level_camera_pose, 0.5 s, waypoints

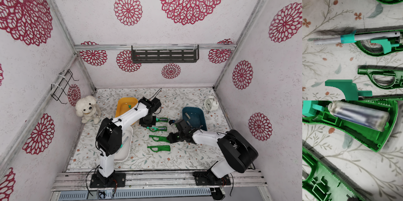R 120 864 370, -55 80 22, 81 46 36, 0. L -22 774 416, -2 100 4, 100 2 -7, 12. Camera 880, 0 77 64, 100 0 0
R530716342445580522581546536000 L495693354498600504600502493012

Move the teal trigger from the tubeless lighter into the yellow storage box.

R527712346442577527580546538000 L481689362499600501598501480000
